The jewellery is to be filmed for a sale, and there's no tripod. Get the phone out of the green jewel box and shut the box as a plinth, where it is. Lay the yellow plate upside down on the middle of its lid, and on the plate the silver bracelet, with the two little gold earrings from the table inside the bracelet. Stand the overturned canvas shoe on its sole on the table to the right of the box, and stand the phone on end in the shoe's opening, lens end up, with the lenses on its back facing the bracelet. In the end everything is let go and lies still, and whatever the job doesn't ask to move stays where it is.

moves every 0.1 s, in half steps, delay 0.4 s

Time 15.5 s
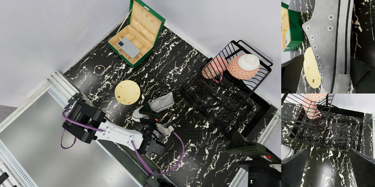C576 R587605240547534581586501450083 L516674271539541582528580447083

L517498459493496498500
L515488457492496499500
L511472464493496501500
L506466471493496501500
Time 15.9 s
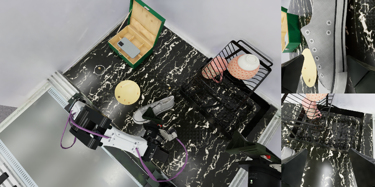C576 R587605240547534581586501450083 L520675265540541582529579446083

L497474481494494505500
L495486488494494505500
L491500492495494507500
L489510496494496505500
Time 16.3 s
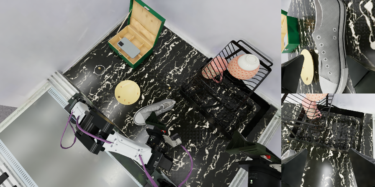C576 R587605240547534581586501450083 L524671259542540581531578446083

L492512494494496505500
L493514493493496504500
L493512493491496502500
L495514491491496502500
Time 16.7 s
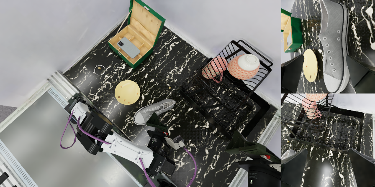C576 R587605240547534581586501450083 L524667259541540582531579447083

L496512493491498502500
L496512493491498502500
L496512496493498504500
L498510494494498502500
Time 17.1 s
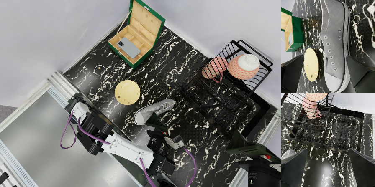C576 R587605240547534581586501450083 L524667259540540583531579447083

L497506497
L499504499
hold
hold
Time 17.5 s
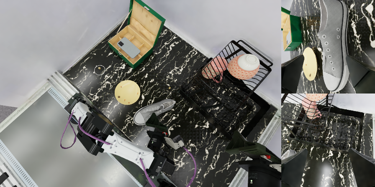C576 R587605240547534581586501450083 L523668258539542582531578445083

hold
hold
L500490506487498501500
L501482510476494503500
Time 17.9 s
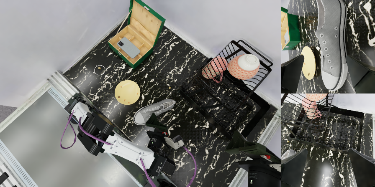C576 R587605240547534581586501450083 L523669258539543582531577444083

L499470520453488504500
L500454527436484503500
L504440534424482498500
L505440533418482495500
L501452523418488495500
L499466514418492495500
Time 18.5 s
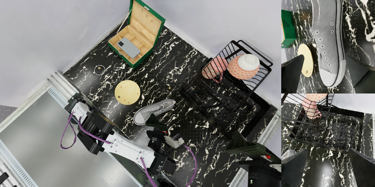C576 R587605240547534581586501450083 L522671259532556576529571436083

L496474514421494495500
L493476517422496494500
L498486515428498491500
L503494513436500488500
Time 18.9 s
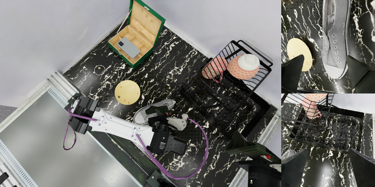C576 R587605240547534581586501450083 L521663267524580555540543419083

L513508502454504487500
L522518494471508485500
L525512489484510485500
L523506490490510485500
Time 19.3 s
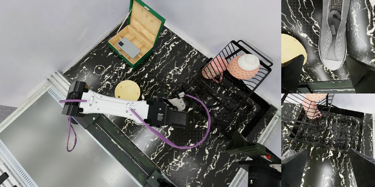C576 R587605240547534581586501450083 L519663272520594527548515413083

L523496496492508485500
L520492498495506488500
L516490500496506490500
L511490501496504490500
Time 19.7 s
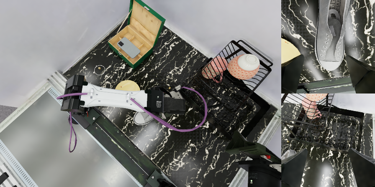C576 R587605240547534581586501450083 L519667273521596517548505413083

L513490502496504490500
L513490502498504491500
L511490501498504491500
L506490500499504493500
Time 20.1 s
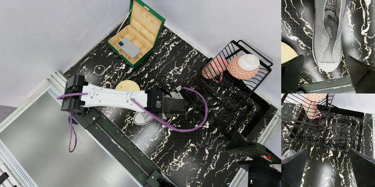C576 R587605240547534581586501450083 L520667272522596516548504412083

L504490502500502494500
L501490501
L503492503
L500496503
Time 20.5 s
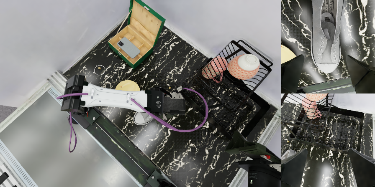C576 R587605240547534581586501450083 L522667272525596514546501411083

hold
hold
hold
L507514505499498499500
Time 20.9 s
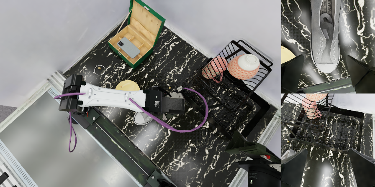C576 R587605240547534581586501450083 L522666272527595514545500411083

L514526507
L522552510
L525570510
L521570508
L518578505
L514576504
L513574502500502503500
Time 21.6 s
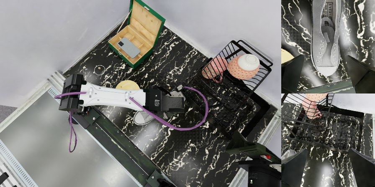C576 R587605240547534581586501450083 L524668273530594514546499411083

L508570501
L507564499
L507556499
L504554499500502506500
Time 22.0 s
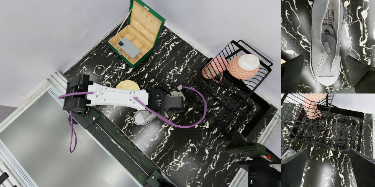C576 R587605240547534581586501450083 L526675274530594514546499411083

L500554500499502508500
L497550500499502508500
L494552500499500511500
L489552499499500511500
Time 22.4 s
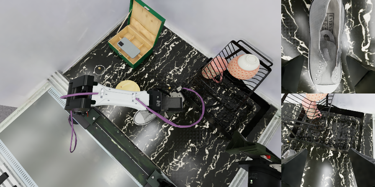C576 R587605240547534581586501450083 L527679275531594514546498411083

L490548498499500511500
L490544498499500511500
L493538498499500508500
L493538498499500508500
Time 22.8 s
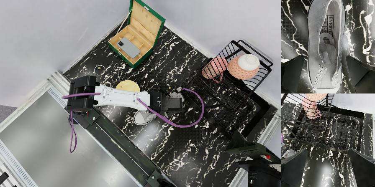C576 R587605240547534581586501450083 L527681275531594514546499411083

L493536498499500508500
L493536498499500508500
L493532498499500508500
L494522500
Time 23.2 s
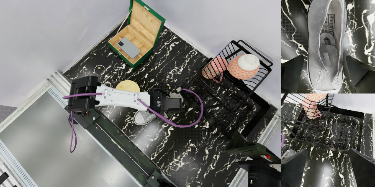C576 R587605240547534581586501450083 L527682275531594514546499411083

L497508497
hold
hold
hold
